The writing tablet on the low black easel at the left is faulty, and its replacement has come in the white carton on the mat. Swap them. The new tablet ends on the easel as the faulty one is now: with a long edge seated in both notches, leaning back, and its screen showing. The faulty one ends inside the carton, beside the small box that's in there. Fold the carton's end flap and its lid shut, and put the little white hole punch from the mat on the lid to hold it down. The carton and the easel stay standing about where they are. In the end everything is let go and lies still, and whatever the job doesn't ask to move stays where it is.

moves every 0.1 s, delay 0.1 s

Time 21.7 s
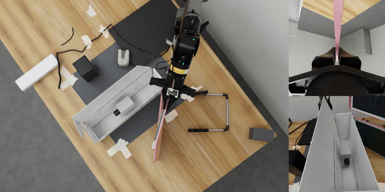C584 R519775269480562424597501475005

R564515503497487513495
R556521504497493517495
R551524505496496518495
R549524504496497519495
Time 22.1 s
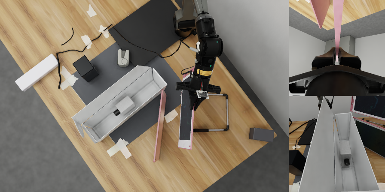C584 R542788270484565426599515492005

R550523503496497518495
R551525502497497518495
R546529500498498517495
R541531500499499516495
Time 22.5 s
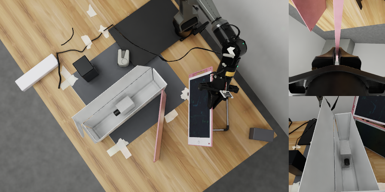C584 R557799272477562425595531497005

R533527499498500512495
R527524498497500510496
R521522496497500507495
R517522495497501507495
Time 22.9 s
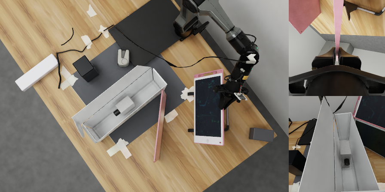C584 R571814272469561427590545500005

R513515496496500505495
R510508496496500504495
R506498496495500502495
R505491496495499502496
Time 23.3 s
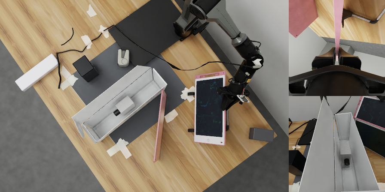C584 R574823272466561428588548499005

R504488497496499502496
R503488497496498502495
R503488497496499502495
R503488497496499502495
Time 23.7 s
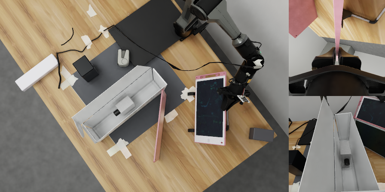C584 R575824272466560428587548499005

R502489497496499501496
R501491497
R500493498
R500495499
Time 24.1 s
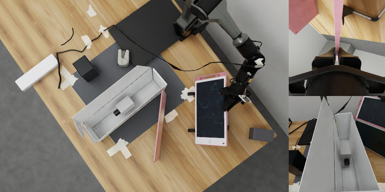C584 R575822271466558426586550499005

R500497500
hold
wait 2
R504504500500500501496
R507510500499500503495
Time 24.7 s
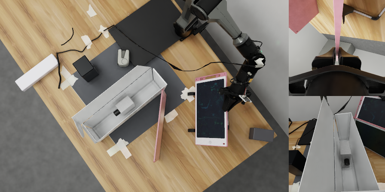C584 R575821271465557426586550499005

R509515500499499504496
R508519500500499504495
R504521500501500505495
R501522501502500505495
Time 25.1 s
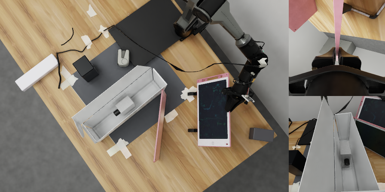C584 R578823271465555424586552498005

R499521501502500505495
R498520502502500505495
R498517502502500504495
R498513502502500503495
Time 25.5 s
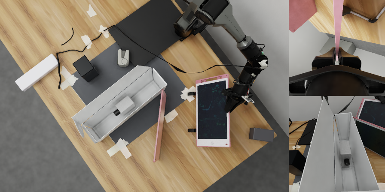C584 R579827270463554424584554498005

R498511502502500502529
R498510502502500501529
R498510503502500501521
R498511503
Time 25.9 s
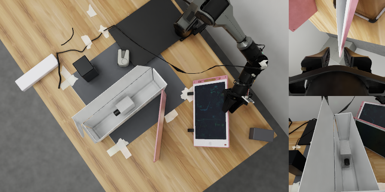C584 R579828270463553424583555498031

R499510503
R500508502
R500506501
R501504501
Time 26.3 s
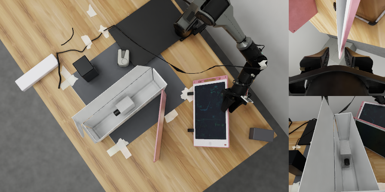C584 R578829271462553424583556498033

R501503501
R501502500
hold
hold
hold
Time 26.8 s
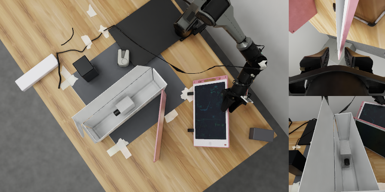C584 R578830271462554424583556499033

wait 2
R504493500500500498500
R509486500500500496500
R511478500500500494506
R512472499499500492506
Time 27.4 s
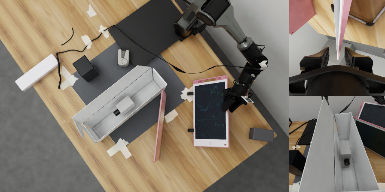C584 R580829271464556425584554499034

R499473498499501492500
R488476497498502491500
R470478494498502490500
R458479491497502488500
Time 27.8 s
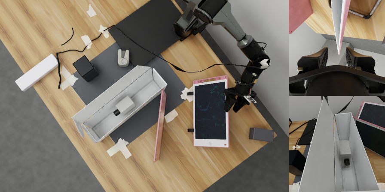C584 R580824270468559426588547498038

R445481489497501486500
R439482488497501484500
R435483486497501483500
R435485486497501483500
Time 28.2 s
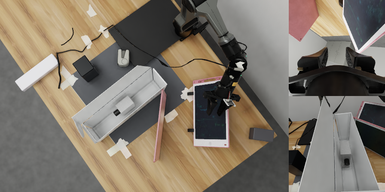C584 R564819267473561426594534494038

R438489486497500484500
R441492486497500484500
R447494487497500486500
R452495487496500487500
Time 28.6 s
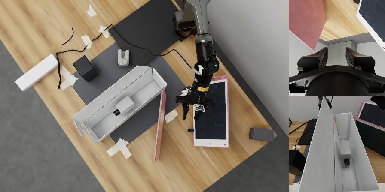C584 R539818263483566427599514490038

R455495486496500487500
R454496483496500487500
R458497484496500488500
R462497485497500490500
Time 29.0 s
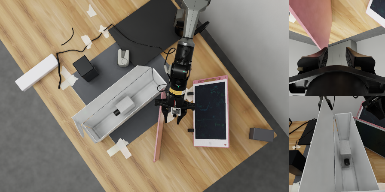C584 R523820259492568427599498488038

R473498490498500493500
R481497493498500495500
R490495495498499497500
R495494496
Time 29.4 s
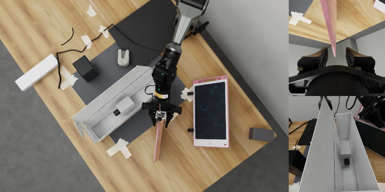C584 R514821257497567426598489486038

R498493497
R499493498
R498493498
R499494498
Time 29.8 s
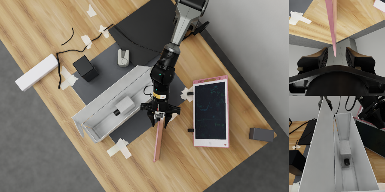C584 R513821256499567426598488487038

R499495499
R500497500
R499498500
hold
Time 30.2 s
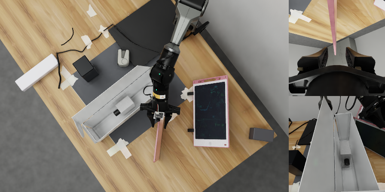C584 R513820256499567425598488487038

hold
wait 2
R501506500
R501511500
R501519500
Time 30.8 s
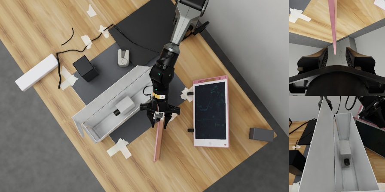C584 R513820256499566425599488488038

R500525500501502500500
R499524500
R499520500
R500513500500501501486
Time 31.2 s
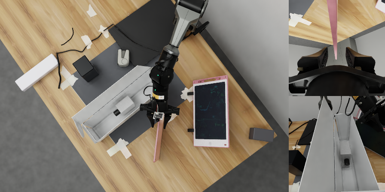C584 R513825256499566425598487487038

R501509500500501501486
R501507501500501501492
R501506501
R501506501
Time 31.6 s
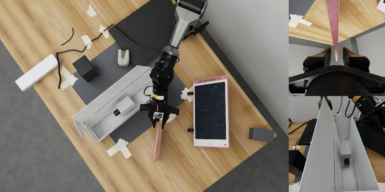C584 R512827256498566425598488486025

R501505501
R501504501501500500475
R500503500501500500475
R500502500500500500489
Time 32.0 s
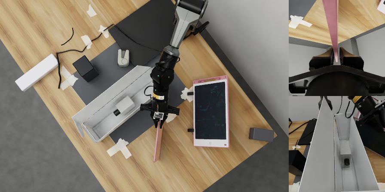C584 R513828256497566425598488486011

R500502500500500500495
R500502500501500500495
R499502501501500500495
hold
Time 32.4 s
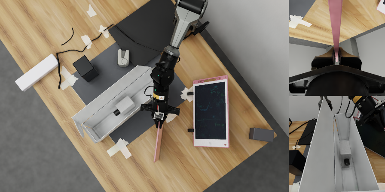C584 R513828256498566425598488486006

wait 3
R503492500
R506484500500501501495
R507473501500501503495
R508462501499501503495
R507446503497502504495
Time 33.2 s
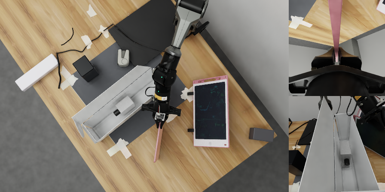C584 R514826256496568427598489484006

R505431502495503505495
R501416503492505506495
R498408505491506506495
R497405507490507506495
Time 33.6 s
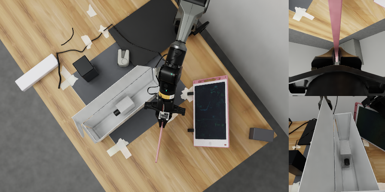C584 R515811256490569428598494481006

R497404509491506506495
R497411510491506505495
R497419511492506505495
R490436513493510504495
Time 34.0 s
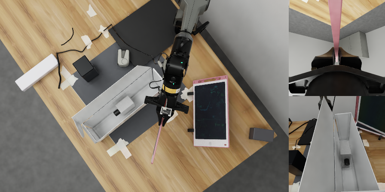C584 R513786257482564425597498474006

R483450515494513503495
R472467520495520502495
R465477523496524501495
R459483526496527501495
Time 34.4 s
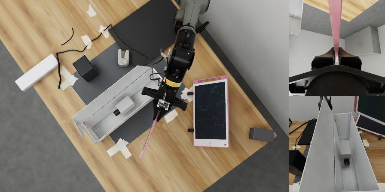C584 R507775262468562428591500459006

R456484527495529501495
R457485527495528502495
R458485526495527502495
R467485521495521502495
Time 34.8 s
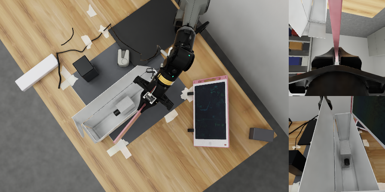C584 R494775269448562442575501434006

R476484517495515502495
R486484511496509502495
R493483507496504502495
R496483505496502502495
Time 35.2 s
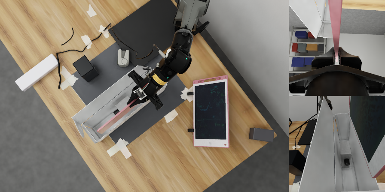C584 R487775273439562450563501423006

R498484505496501502495
R498484505496501502495
R498485505496501502495
R498486505496501502495
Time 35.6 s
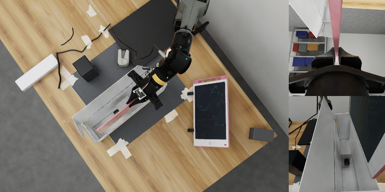C584 R487774273438561450563500422006

R499490504497500502495
R500492503
R501493502
R501495501
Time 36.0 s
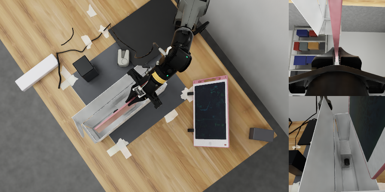C584 R486772274437560450562500422006

R501497499
R500499499
hold
hold
